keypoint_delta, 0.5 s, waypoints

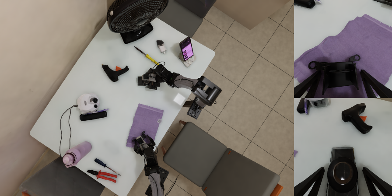R -2 1191 182, -75 66 -1, 0 1 100, 92. L -39 1203 -230, -35 72 60, 87 1 50, 92. Camera 1227, 0 100 5, 100 0 0

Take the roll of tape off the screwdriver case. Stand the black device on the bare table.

R500500500500502515501500488 L500500500488500494512500508
